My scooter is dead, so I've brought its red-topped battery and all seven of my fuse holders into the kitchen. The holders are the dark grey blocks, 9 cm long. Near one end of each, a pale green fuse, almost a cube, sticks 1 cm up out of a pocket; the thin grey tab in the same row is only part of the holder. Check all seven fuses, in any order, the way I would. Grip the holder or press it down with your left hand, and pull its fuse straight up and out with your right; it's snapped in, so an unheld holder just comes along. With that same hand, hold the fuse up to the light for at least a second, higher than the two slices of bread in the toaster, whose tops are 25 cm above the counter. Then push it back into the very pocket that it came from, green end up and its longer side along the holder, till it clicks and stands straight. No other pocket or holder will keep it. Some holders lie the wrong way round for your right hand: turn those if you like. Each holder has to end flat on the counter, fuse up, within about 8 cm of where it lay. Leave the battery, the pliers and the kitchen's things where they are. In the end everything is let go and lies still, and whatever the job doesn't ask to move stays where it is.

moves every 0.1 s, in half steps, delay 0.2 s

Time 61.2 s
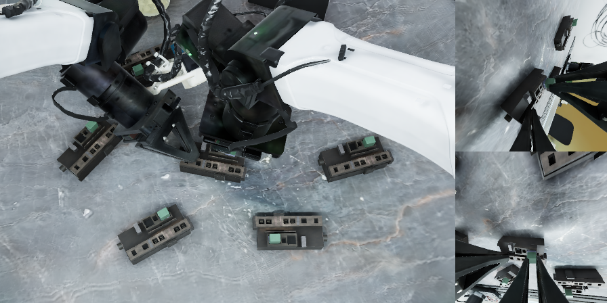C568 R504670317486599501596514476013 L494670314570560461551420469000

R546524505525506452500 L453594484504510541500
R537524501521506457500 L453594484504510541500
R531526498516506463500 L453594484504510541500
R528522497511506470500 L453594484504510541500
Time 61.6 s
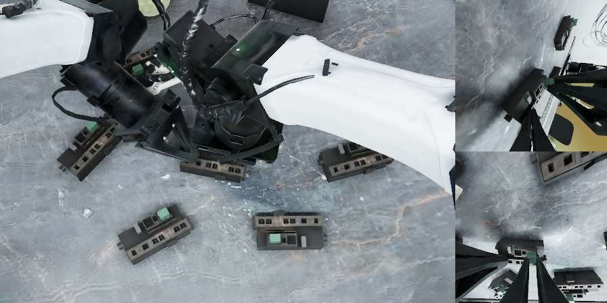C568 R504671317497599512598505479013 L494670314570559461551420470000

R526520496506506476500 L453594484504510541500
R520520494502504481500 L453594484504510541500
R515522491499502487500 L453594484504510541500
R510524491496502489500 L453594484504510541500
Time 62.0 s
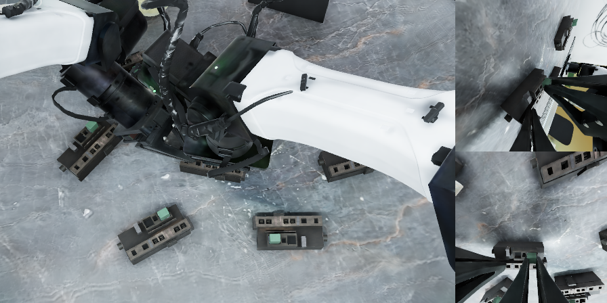C568 R504672317503598517598501478013 L494670314570559461551420470000

R508524491495502491500 L453594484504510541500
R508524491495502491500 L453594484504510541500
R508524491495502491500 L453594484504510541500
R508524491495502491500 L453594484504510541500
R508524491495502491500 L453594484504510541500
R508524491497502492500 L453594484504510541500
R508524491497502492500 L453594484504510541500
R508524491495502491500 L453594484504510541500
R508524491495502491500 L453594484504510541500
R505514493498500495515 L466566488503506529500
R501506498499500497515 L481538489501504518500
R500500500500500500511 L489522491500504511500
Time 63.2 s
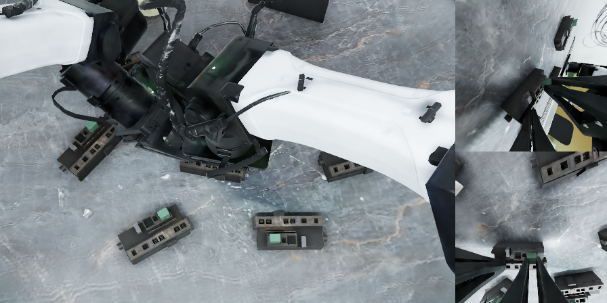C568 R504672317504598517598500478015 L494670314570559461551420470000

R495492502 L494494493498502504500
R495486502 L501464494498502499500
R495482502 L506440496498500495500
R493442501 L507398499501500494500
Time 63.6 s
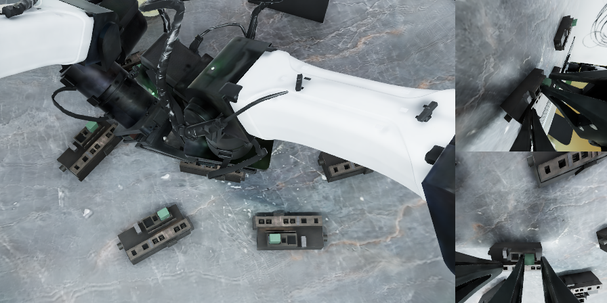C568 R505673317505598517598499478027 L493670314570559460552420471000

R493402501 L510358507504500491500
R503396477503494503500 L523360508500498500500
R520410450503490503500 L533384499491496511500
R535436434502488501500 L532426488483496519500
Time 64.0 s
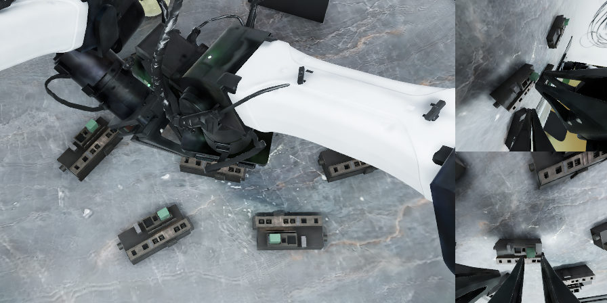C568 R504667317505599516598499478027 L493661314570559459552420472000

R536456422503486499500 L530458480477494527500
R534472421504484502500 L530478487472492534500
R528480436504488502500 L523490492477490529500
R524488440507488505500 L525506493476490531500
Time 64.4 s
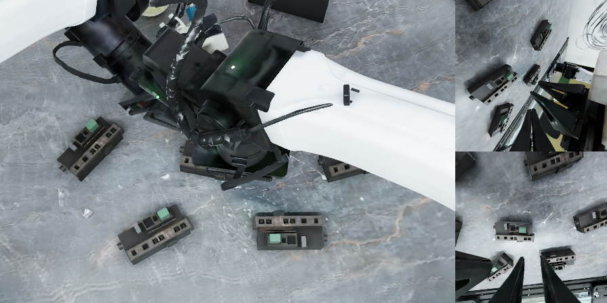C568 R509660308505599516599498484027 L499650314565563457559423476000

R517494446508488506500 L523512492478488532500
R519502445508488506500 L528514497480490531500
R511502459509490508500 L524518495484492526500
R505502474511494509500 L517516496486492522500
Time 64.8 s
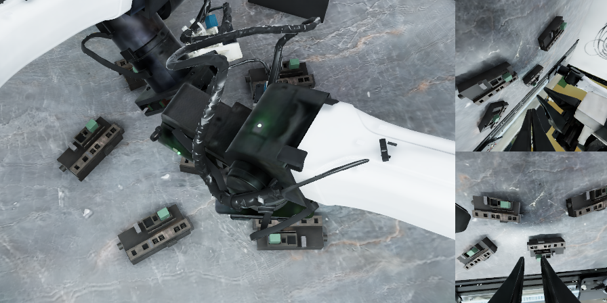C568 R515661296506599515600495492027 L504653313556567451571431486000

R499502482511496509500 L513514499490492518500
R497500488509498508500 L513510501492492514500
R495496491509500508500 L513506501495494511500
R495492496510500511500 L513504501497496507500
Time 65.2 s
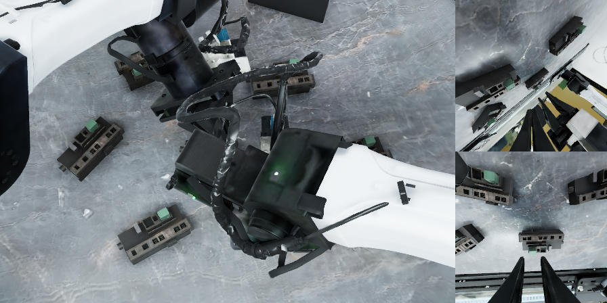C568 R518665289506599515600495498027 L506657312549570448579439492000

R495490496510500511500 L512502503498496506500
R496490494509500508500 L512502503498496506500
R493490495509500508500 L513502506498498506500
R495492496509500508500 L513500506
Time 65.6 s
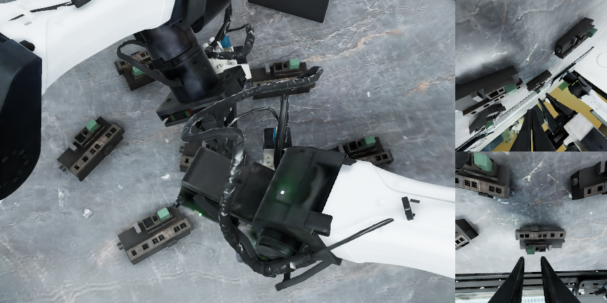C568 R519667287505599515600495500027 L507660312547571447582442495000

R496488500509502508500 L510496502
R493484506509502508500 L506492501
R490480509509502508500 L506490501
R491482507509502508500 L506490501
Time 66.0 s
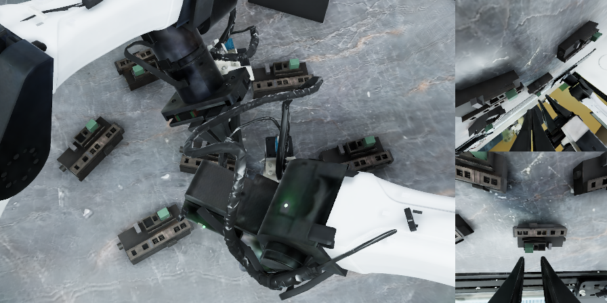C568 R519668285504599516600496501027 L508661312545571447583444496000

R491482507510502507500 L506490501
R492482508510502507500 L504490500
R495484507508502506500 L503494499
R497490507505502504500
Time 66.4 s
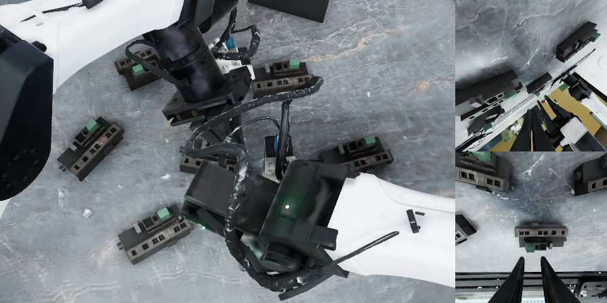C568 R519667285503598517600497501027 L509661312546571447583444496000

R498496504
hold
hold
hold
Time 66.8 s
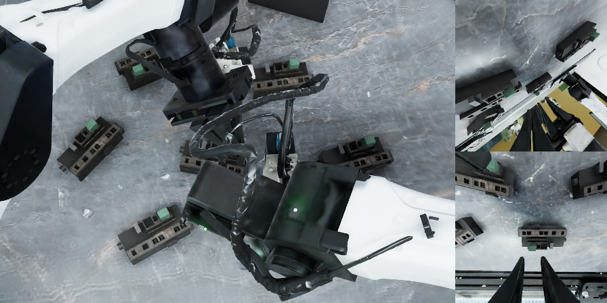C568 R518666286501598520600499500027 L509661312545571447583444496000

R500510504
R501516507
R502520510498502499500
R504524506
R502526505
R503530503
